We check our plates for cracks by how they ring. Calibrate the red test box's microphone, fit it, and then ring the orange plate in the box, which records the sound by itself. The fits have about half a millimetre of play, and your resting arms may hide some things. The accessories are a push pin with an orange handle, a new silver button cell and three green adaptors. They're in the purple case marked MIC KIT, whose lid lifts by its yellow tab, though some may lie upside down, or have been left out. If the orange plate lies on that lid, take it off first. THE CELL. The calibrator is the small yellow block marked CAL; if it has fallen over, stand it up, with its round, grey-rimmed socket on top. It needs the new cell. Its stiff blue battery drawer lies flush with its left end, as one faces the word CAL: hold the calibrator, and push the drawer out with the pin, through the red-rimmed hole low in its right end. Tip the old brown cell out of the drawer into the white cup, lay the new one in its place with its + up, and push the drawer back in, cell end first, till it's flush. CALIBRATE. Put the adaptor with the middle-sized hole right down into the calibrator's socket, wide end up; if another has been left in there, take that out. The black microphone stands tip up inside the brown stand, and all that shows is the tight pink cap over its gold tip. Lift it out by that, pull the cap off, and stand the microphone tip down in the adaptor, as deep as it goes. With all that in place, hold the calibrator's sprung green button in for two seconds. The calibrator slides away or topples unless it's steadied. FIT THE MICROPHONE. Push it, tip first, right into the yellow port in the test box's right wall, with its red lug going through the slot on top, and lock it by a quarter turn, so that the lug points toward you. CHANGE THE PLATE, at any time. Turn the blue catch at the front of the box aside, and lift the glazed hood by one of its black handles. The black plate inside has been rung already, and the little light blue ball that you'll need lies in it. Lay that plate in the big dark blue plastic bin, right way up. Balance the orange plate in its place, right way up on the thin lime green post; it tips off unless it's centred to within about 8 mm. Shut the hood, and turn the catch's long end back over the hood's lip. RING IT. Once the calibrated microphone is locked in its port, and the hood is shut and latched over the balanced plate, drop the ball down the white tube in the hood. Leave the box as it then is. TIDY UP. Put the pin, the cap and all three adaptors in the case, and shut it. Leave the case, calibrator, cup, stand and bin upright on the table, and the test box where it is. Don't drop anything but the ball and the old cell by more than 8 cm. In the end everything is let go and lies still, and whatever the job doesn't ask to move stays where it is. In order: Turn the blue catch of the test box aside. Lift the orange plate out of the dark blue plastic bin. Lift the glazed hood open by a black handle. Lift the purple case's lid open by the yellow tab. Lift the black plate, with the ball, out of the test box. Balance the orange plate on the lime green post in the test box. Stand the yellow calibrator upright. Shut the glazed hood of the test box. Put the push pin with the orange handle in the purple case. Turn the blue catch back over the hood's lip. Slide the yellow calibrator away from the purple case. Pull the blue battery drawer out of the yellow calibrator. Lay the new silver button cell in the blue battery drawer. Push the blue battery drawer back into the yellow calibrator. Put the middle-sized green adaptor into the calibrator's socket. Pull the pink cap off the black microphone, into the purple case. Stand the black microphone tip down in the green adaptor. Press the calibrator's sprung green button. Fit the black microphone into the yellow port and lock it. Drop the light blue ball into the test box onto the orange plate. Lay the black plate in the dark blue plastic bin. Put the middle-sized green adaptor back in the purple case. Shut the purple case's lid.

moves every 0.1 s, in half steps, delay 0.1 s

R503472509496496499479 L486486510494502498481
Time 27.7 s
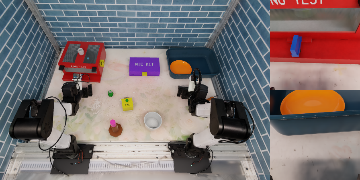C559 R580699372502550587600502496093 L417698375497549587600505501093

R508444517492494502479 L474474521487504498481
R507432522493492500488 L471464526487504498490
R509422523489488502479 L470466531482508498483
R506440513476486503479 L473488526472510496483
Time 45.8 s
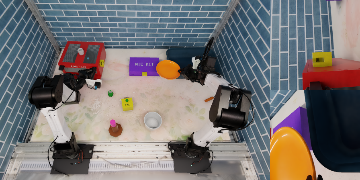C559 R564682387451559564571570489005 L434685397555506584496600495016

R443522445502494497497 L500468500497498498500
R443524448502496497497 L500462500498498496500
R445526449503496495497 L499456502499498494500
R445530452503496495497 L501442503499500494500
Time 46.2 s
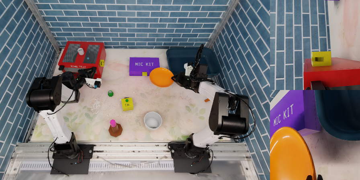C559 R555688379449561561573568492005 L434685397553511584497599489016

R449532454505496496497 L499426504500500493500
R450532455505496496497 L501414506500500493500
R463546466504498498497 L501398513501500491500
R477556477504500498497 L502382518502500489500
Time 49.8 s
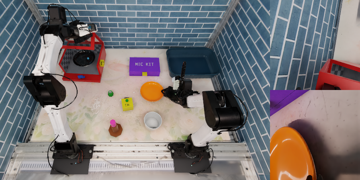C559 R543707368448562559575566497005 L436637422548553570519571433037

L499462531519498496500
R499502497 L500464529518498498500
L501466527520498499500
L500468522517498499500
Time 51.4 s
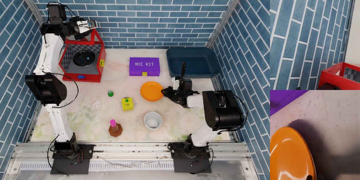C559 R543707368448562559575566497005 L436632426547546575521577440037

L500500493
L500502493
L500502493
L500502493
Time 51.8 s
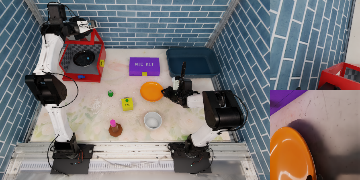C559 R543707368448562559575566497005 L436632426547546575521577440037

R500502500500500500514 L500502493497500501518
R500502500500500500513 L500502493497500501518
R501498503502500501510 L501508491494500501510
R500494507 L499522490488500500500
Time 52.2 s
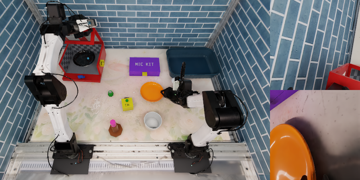C559 R543708367448564557576565497016 L436629427547542577521580444054

R500492507 L500526493488500500500
R498494506 L500526493488500500500
R512476493 L485512471488500500500
R525460480505504503500 L471494450490500501500
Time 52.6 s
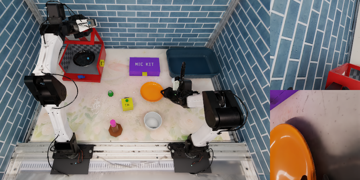C559 R543708367448564557576565497016 L436630426547544576521578442054

R533450472505502503500 L466478442494500501500
R514432486512500496524 L460474430501502506491
R492422502518498490524 L461490424503504509491
R483430508519498489512 L470512432501506510495
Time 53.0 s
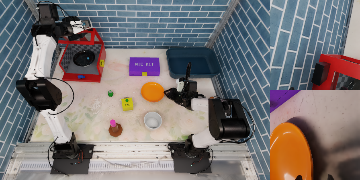C559 R547702363451564559577563494039 L430627415544547576521577440046

R473436526523502484518 L471528442503506514490
R470440542527506482518 L471540450503504517491
R463436557533508479510 L469550446504504519495
R476438554530510487500 L477530466506504516500
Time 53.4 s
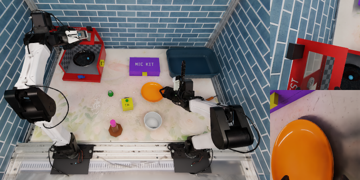C559 R541699363456566561584555500056 L425634403542553574517576437037

R480448559530514487500 L471532479510502518493
R476460561532514485500 L466544487510500521493
R467466565534514482500 L457570481506500523500
R473462556530512487500 L464550493506500520500
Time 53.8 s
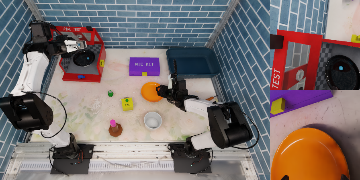C559 R536699367465566566589545502056 L422642397538555574511577437031

R476452561534514489500 L463546497507500522500
R471446565538514487500 L464550500509500523500
R462448568540514483500 L458570494506500523500
R467450557534510489500 L464554500506500520500
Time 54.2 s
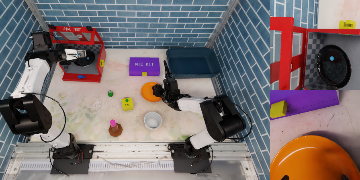C559 R531700371474564572594535503056 L417652394533559574505577436031

R473448559537512488500 L464552507506500520500
R471448558538512487500 L465554510507500522500
R464450562537512484500 L458572509505500522500
R465450553534508489500 L464562507504500519500
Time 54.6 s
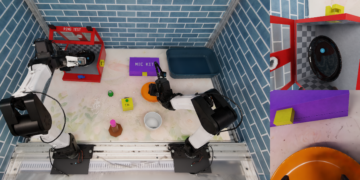C559 R527701375483560578597524503056 L413662393528562574499577436031

R468448556535510490500 L463562519505500518500
R468448556537510488500 L464570529504502519500
R462452554536510485500 L465586532501500517500
R464452548534508489500 L467586528499500516500
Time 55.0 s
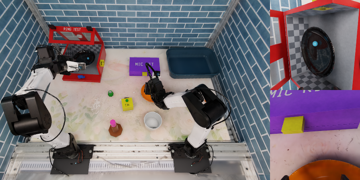C559 R522701380490554584599514503056 L409671394523562575494578437031

R470450545530510491500 L471576529500500514500
R475452541529510493500 L476558530501502513500
R477454538528508494500 L477550531502502511500
R479460532524508497500 L479548525501502510500
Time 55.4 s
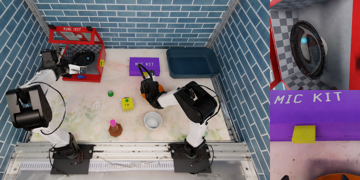C559 R519701383495549587600506502056 L407678397520564574490577437031

R481460528523506498500 L481544521499500509500
R481458528521506502500 L483542518499500509500
R480458527521504502500 L486542514498500506500
R481460526519504503500 L488544514497502505500
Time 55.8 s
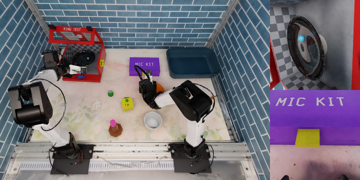C559 R517701385499545589600500501056 L405681399518563575488578438031

R481462526519504503500 L488546514497502505500
R482462524517504504500 L490544512497502505500
R483462522516504505500 L489536509
R485460519514502507500 L491530506
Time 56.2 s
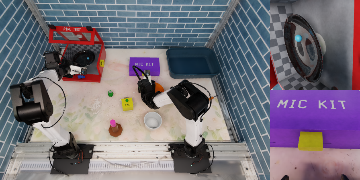C559 R516701386501543590600497500056 L404684401518563576486578438031

R486462517514502507500 L492530504
R487466516514502507500 L492532502
R487466516513502509500 L492532502494500501500
R488470514512502508500 L493528500
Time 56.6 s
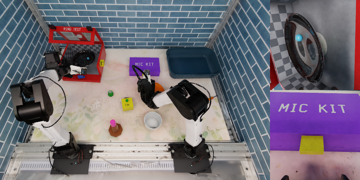C559 R515699387501540592600498499056 L404685401517563575486577438031

R493478510508502506500 L496518499
R497488505 L497506501
hold
hold
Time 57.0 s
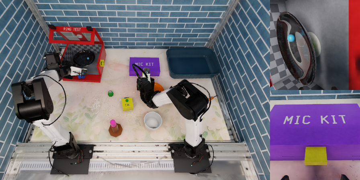C559 R514696388501537593600500498056 L403687401517564574485576437031

hold
hold
R501508517 L504506519
R503514535 L509510537502500501500
R504520548 L512512547
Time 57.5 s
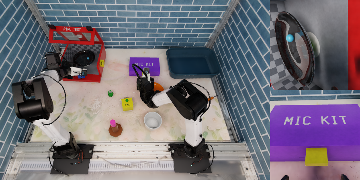C559 R513697390501536593600500498056 L403690402517566573486575436031

R507520548 L514502545506500502500
R506514535 L516490534507500500500
R498510528 L513486530507500500500
R493510524 L512488529506500499500
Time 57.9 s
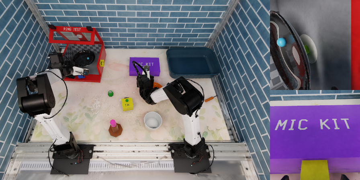C559 R515700396503537593600499497056 L404693406516566573484575436031

R493510524 L513490530506500499500
R498510521 L514492526
R501508513 L512494522
R502504508 L510494521
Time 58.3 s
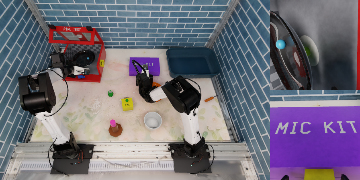C559 R514701399502536593600500497056 L404695408516566573484575436031

R501504506 L509496523504498498500
R499504504 L509496523
R499504504 L510492521
R502504504 L511486517
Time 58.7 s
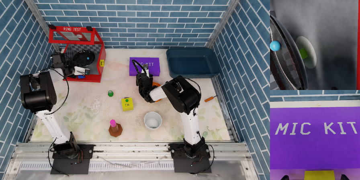C559 R514700399502536593600500498056 L404697409516566573484575436031

R502504504 L511482517
R502504501 L510482514
L510482514
L510482514
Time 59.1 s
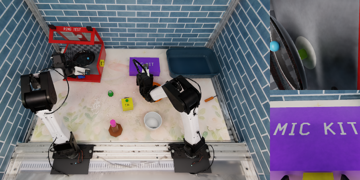C559 R514701400501537593600500499056 L404697410516566574484575436031

L509484511
L507492507
hold
hold
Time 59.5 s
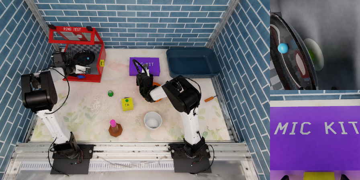C559 R514701400501537593600500499056 L405696411516565575485576437031

hold
hold
R500500500500500500495
R500500500500500500495
R500500500500500500495
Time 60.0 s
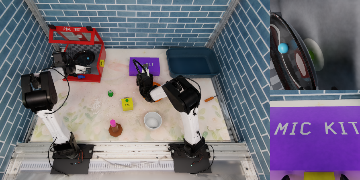C559 R514701400501537593600500499052 L405696411516565575485576437031

R500500500500500500495
R500500500500500500495
R500500500500500500495
R500500500500500500495
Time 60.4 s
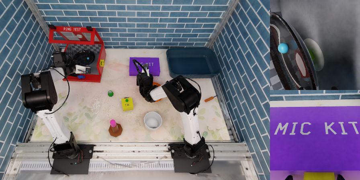C559 R514701400501537593600500499046 L405696411516565575485576437031

R500500500500500500495
R500502500500500500495
R500500500500500500495
R500500500500500500495
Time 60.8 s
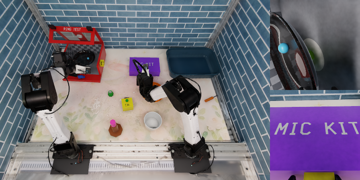C559 R514701400501537593600500499041 L405696411516565575485576437031

R500502500500500500495
R498500499500500500495
R497500498500500500495
R497500498500500500495
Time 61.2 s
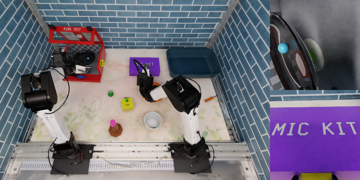C559 R515701400502537593600500498033 L405696411516565575485576437031

R498500499499500502495
R497500501499498502495
R497500501499498502495
R498500499500498500495
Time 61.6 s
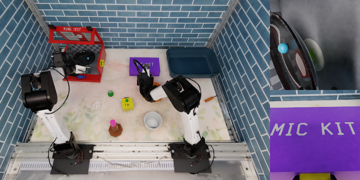C559 R515701400502537593600500497032 L405696411516565575485576437031

R498480503502500501508
R500460507
R501434517
R500408526
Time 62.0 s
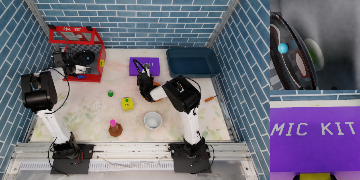C559 R515701400503538593600499497032 L405696411516565575485576437031

R498384539
R498364554508498506500
R498358568513498506500
R499354578516500508500
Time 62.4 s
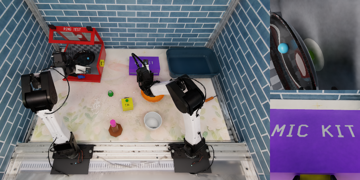C559 R514695404502544590600496499032 L405696411516565575485576437031

R503372562519500508500
R505388565517500507500
R505408568512500503500
R506410585511502502500
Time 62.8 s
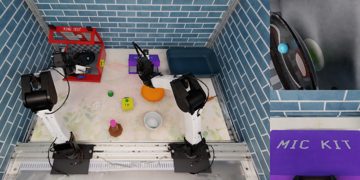C559 R514683413501542591600499500032 L405696411516565575485576437031

R505418597511502502500
R506452564507500500500
R505472561
R506480567
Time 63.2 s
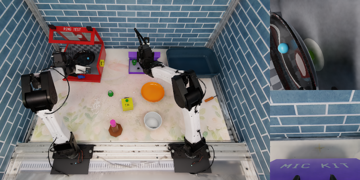C559 R514674425501538592600500499032 L405696411516565575485576437031

R506482559
R507496562
R506504559
R507506558
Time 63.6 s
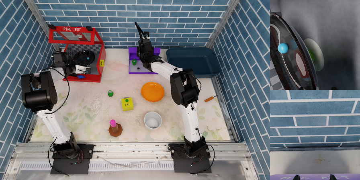C559 R514671435501536593600501499032 L405696411516565575485576437031

R507516548
R506520538495500497500
R506524538
R507524533495500497500
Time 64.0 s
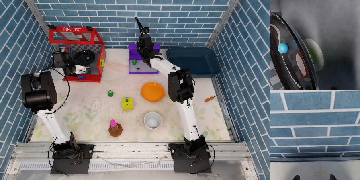C559 R514670444501535594600501498032 L405696411516565575485576437031

R507526526493500496500
R505526522493500496500
R506524520495500497500
R505524518
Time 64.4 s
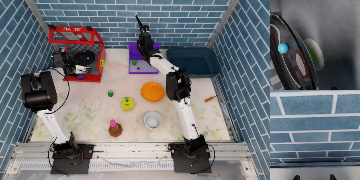C559 R514671448501535594600501498032 L405696411516565575485576437031

R505524518
R505524515
R505522511
R506522506
